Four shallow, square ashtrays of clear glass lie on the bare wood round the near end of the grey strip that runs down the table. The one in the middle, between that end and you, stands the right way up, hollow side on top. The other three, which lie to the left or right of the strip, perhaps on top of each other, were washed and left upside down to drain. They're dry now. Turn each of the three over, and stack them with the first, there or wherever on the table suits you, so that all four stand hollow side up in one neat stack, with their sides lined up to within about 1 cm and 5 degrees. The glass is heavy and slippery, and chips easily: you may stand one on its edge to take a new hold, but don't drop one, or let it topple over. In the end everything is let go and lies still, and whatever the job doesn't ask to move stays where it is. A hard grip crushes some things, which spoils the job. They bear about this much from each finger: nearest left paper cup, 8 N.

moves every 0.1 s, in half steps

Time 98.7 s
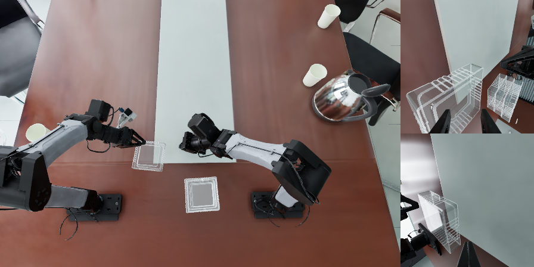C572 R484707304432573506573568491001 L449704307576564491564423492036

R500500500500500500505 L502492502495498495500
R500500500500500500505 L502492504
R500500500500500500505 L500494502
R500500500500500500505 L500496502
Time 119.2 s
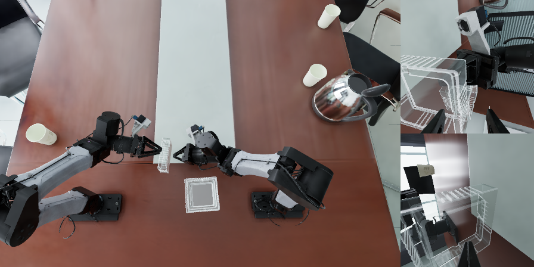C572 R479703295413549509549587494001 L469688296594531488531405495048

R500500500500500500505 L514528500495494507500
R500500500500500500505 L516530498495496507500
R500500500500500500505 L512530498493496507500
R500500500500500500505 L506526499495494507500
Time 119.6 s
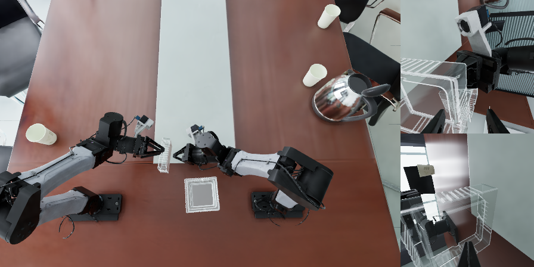C572 R479703295413549509549587494001 L471689296594531488531405495048

R500500500500500500505 L502524500495494507500
R500500500500500500505 L500524498495496507500
R500500500500500500505 L500522498495496505500
R500500500500500500505 L499522496495496505500
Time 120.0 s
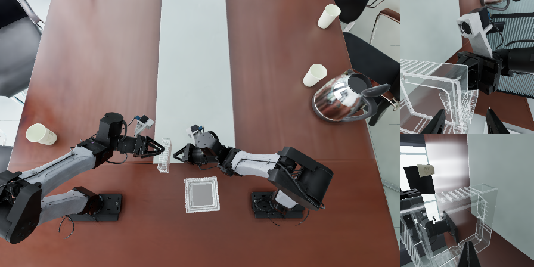C572 R479703295413549509549587494001 L471690296594532489531405496048

R500500500500500500505 L499520496495496505500
R500500500500500500505 L502512498
R500500500500500500505 L502506502
R500500500500500500505
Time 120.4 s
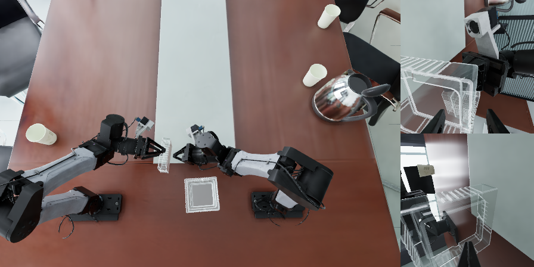C572 R479703295413549509549587494001 L472692296594533490533406498048

R500500500500500500505
R500500500500500500505
R500500500500500500505
R500500500500500500505
R512496498500500500505 L500500498500502500460
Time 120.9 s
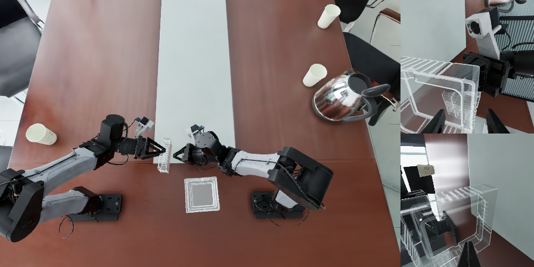C572 R479703295413549509549587494001 L472692296594533490533406498048

R526494497500500500505 L500498498500502500460
R542488495500500500505 L500498498500502500472
R552476493502498502505 L498502498498500502488
R550464494504498503505 L498500498498500502489
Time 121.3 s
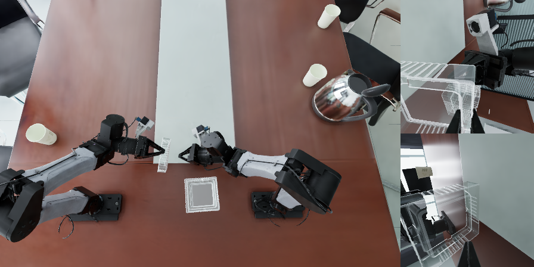C572 R485703295414550510549587492001 L472692296594533490533406497012

R547464490504496503505 L498496498498500502489
R541474487502494500505 L498488498499500508490
R539484487500494498505 L498480498500500512490
R545490502500494498505 L498466500501500522490
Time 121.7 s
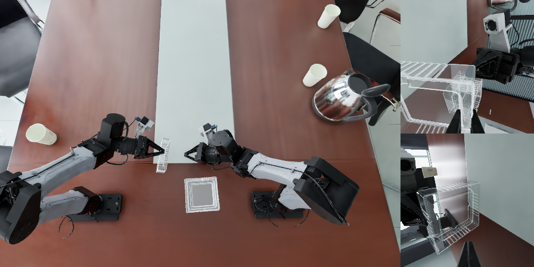C572 R491699295413549510548587493001 L471692296592538489538407499012

R556494515500494498505 L498454500504500528490
R570492529500496500505 L505452493515508522490
R574490529502492500505 L512454482524516513490
R576488527502490500505 L520458467537528507490
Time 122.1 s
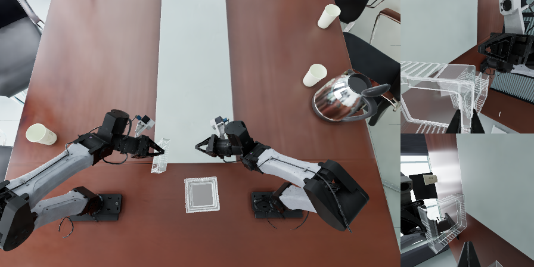C572 R500698302414549513548587490001 L471689295586550488550414497012

R574488523500486500505 L529454460545536506490
R567486520500486502505 L537440459559546504490
R559480519502484504505 L542432462569554503490
R531476506505484505505 L538436469573560501490
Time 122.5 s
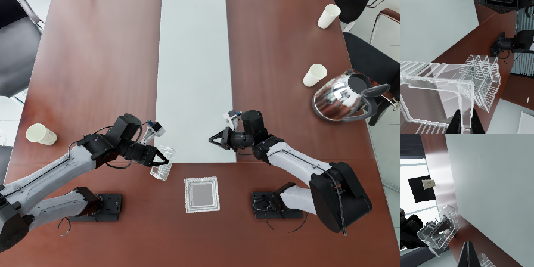C572 R514698309415550513549586488001 L476687285575563480554424465012

R509476495505484505505 L533446472573562501490
R496480484504486503505 L525460479571566501490
R494482489504490503505 L522470483569568503490
R493480493505492505505 L521476489567570501490
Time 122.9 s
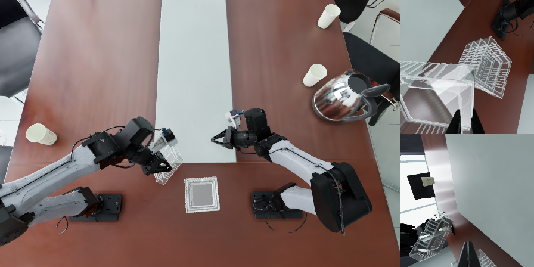C572 R515698308414550510550586490001 L479684279564573476540442429012

R491478495505492505505 L521476489564572500490
R494478497505494505505 L523474491564576498490
R494482499504496503505 L525472491562576498490
R498492498502498502505 L525472491560578496490
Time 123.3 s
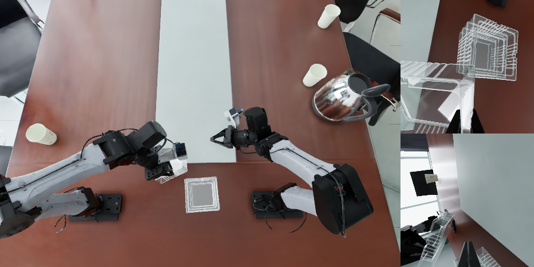C572 R514695308413548509548588493001 L481684275550583474511465407012

R500500498500500500505 L525472491558580497490
R500502500498500500505 L523474491556580497490
R500502500500500500505 L523476491554582497490
R500502500500502500505 L523476493550582498490
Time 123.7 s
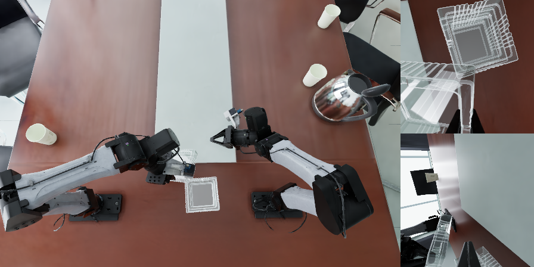C572 R514695308413548508547588493001 L483684272536590476473486405012

R500502502500502500505 L523476493548582498490
R500502502500502498505 L523476493546582496490
R502502502500502500505 L523476491546584496490
R502502502500502500505 L526478487544584498490
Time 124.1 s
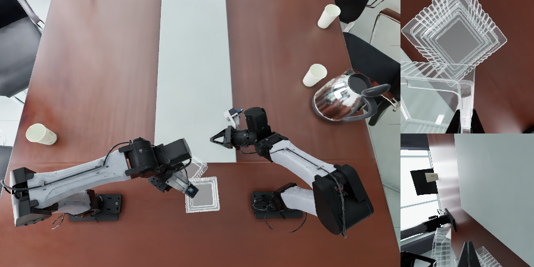C572 R514695308413548508547588494001 L484684268523596482436501423012

R502502502500502498505 L530480484542584499490
R502502502500502498505 L537486475540584501490
R502502502500502500505 L538490469538584501490
R502502502500502500505 L542492464534578500490
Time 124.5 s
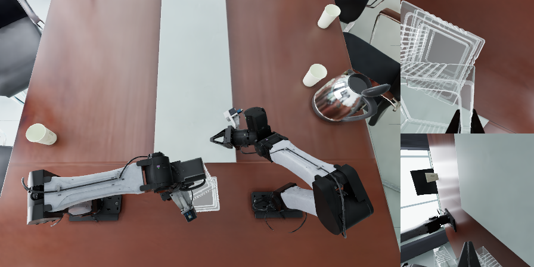C572 R514695308413548508547588494001 L488685263513599489412507453012

R502502502500502500505 L542494464532572500490
R502504500500502498505 L537490475526556499490
R502504500498500498505 L534486482522546497490
R502504500498500498505 L526482497515528494490
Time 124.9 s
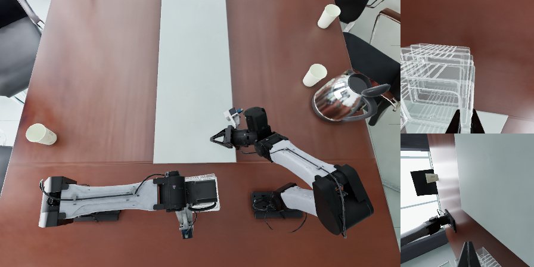C572 R514695308413548509547588494001 L492688256506600498401506488012

R500504498498500500505 L521478503511514491490
R500504498498500500505 L517478508507506491490
R500504498498500500505 L517476506505502489490
R502504498498500500505 L517476504503502490490
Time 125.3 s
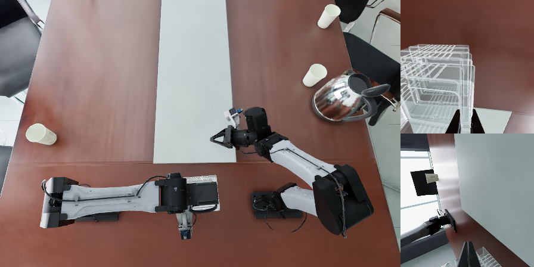C572 R514695308413548509547588493001 L492688256506600500400506492012

R502504498498500500505 L516476502503500490490
R500504498498500500505 L516478502501500490490
R500502498500500500505 L510484501501500494490
R500502500500500500505 L506490501
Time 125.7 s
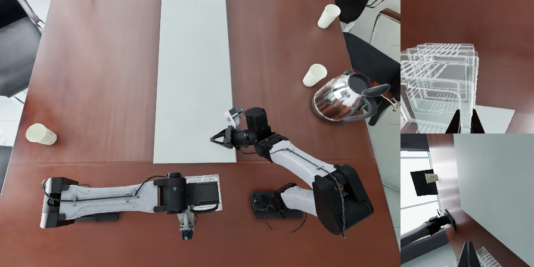C572 R514695308413548509547588493001 L494686257509600501401509492012

R500500500500500500505 L504494499
R500500500500500500505 L502496500
R500500500500500500505
R500500500500500500505
R500500500500500500505 L496502499502500498490
R500500500500500500505 L493506495
R500500500500500500505 L491508495501500496490
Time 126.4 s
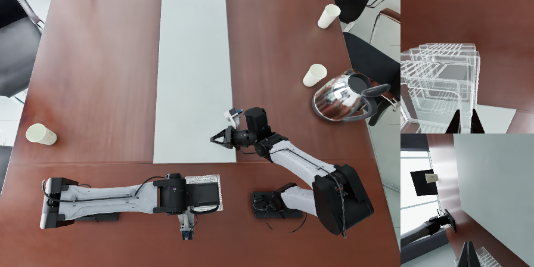C572 R514695308413548509547588493001 L494686256509600501401509493012

R500500500500500500505 L489514495
R500500500500500500505 L492516499
R500500500500500500505 L496516501
R500500500500500500505 L500512500
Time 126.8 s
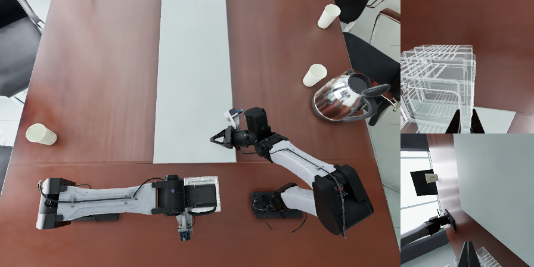C572 R514695308413548509547588493001 L493688256510600501401510494012

R500500500500500500505 L500508500
R500500500500500500505 L498504500
R500500500500500500505 L496504501
R500500500500500500505 L496504501
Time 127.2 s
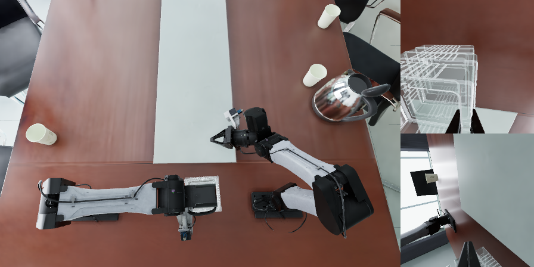C572 R514695308413548509547588493001 L494688256510599501401510494012

R500500500500500500505 L494504501
R500500500500500500505 L496502501
R500500500500500500505
R500500500500500500505
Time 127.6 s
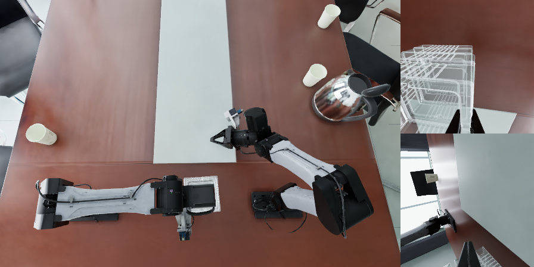C572 R514695308413548509547588493001 L493689256511599502401511494012

R500500500500500500505
R500500500500500500505
R500500500500500500505 L498506500
R500500500500500500505 L498510500
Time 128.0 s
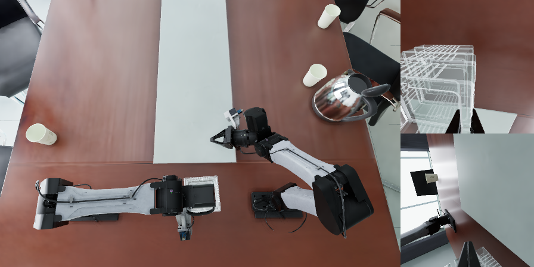C572 R514695308413548509547588493001 L493689256511599502401511493012

R500500500500500500505 L500514500
R500500500500500500505 L502512500
R500500500500500500505 L502510500
R500500500500500500505 L502510500
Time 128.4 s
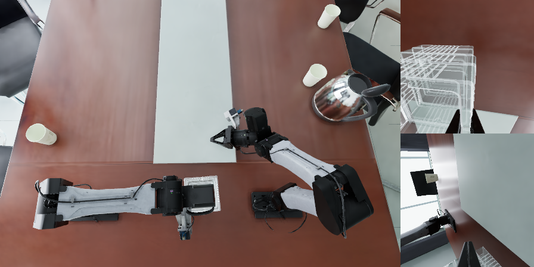C572 R514695308413548509547588493001 L493690256512599502401512493012

R500500500500500500505 L500512500
R500500500500500500505 L498514498
R500500500500500500505 L498516498
R500500500500500500505 L494518499
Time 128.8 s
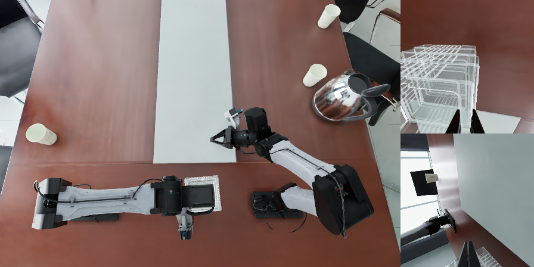C572 R514695308413548509547588493001 L494691256514599502401514493012

R500500500500500500505 L494518499
R500500500500500500505 L492516497
R500500500500500500505 L492516497499500506490
R500500500500500500505 L492516497499500506490
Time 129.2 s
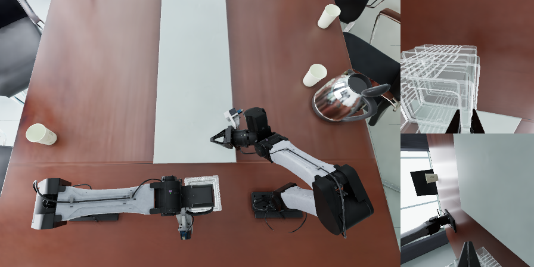C572 R514695308413548509547588493001 L494691256514599502401514493012

R500500500500500500505 L492516499499500506490
R500500500500500500505 L492516499499500506490
R500500500500500500505 L492516499499500506490
R500500500500500500505 L494516499499500506490
R500500500500500500505 L500500500500500500490
R500500500500500500505
R500500500500500500505
R500500500500500500505
R500500500500500500505 L500500500500500500534
R500500500500500500505 L500500500500500500534
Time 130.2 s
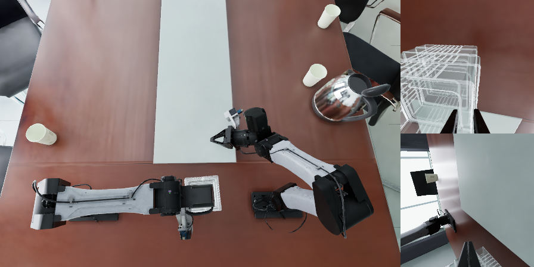C572 R514695308413548509547588493001 L494691256515599502401515493032

R500500500500500500505 L500500500500500500525
R500500500500500500505
R500500500500500500505
R500500500500500500505
R500500500500500500505 L496494501
R500500500500500500505 L496488501
R500500500500500500505 L496470501
R500500500500500500505 L498454500
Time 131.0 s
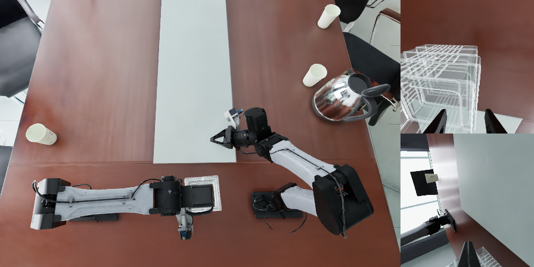C572 R514695308413548509547588493001 L494690256515599502401515493044

R500500500500500500505 L500434500
R500500500500500500505 L498428500
R500500500500500500505 L480448515501494504500
R500500500500500500505 L463472527499488506500
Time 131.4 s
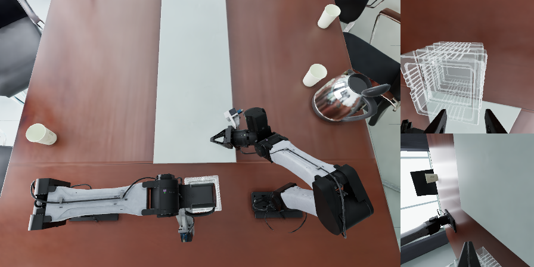C572 R514695308413548509547588493001 L495681257518598502402518492044

R500500500500500500505 L440486552499476506500
R500500500500500500505 L425484572499466504500
R500500500500500500505 L409480592500458502500
R500500500500500500505 L402480599500454502500
